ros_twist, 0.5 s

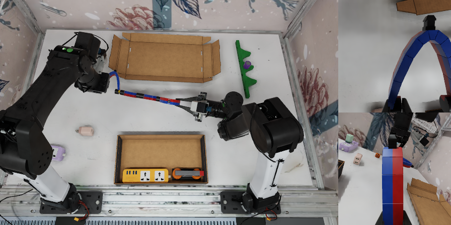R 327 -55 120, 18 98 2, 88 -17 44, 18. L 376 222 127, 19 -4 -98, -18 -98 0, 13. Camera -12 -4 847, 38 -2 -92, 0 -100 2

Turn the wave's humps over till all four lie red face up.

right_twist: {linear: {x: -0.001, y: 0.002, z: -0.003}, angular: {x: -0.27, y: -1.39, z: 0.00}}
right_gripper: {position: 0.000}
left_twist: {linear: {x: 0.000, y: -0.001, z: -0.001}, angular: {x: 0.00, y: 0.00, z: 0.00}}
left_gripper: {position: 0.000}
